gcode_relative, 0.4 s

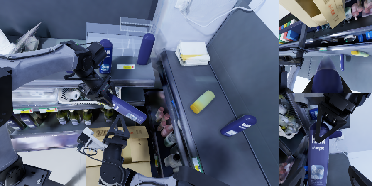R 222 26 165, 99 17 -2, 5 -16 99, 77. L 311 68 150, -15 -72 -67, 99 -16 -5, 34. Camera -1 2 698, 58 -4 -82, 21 -96 20

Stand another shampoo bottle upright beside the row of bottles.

T2 G91 G1 X0.7 Y-0.5 Z0.3 A-0.2 B0.1 C0.1 S0.0
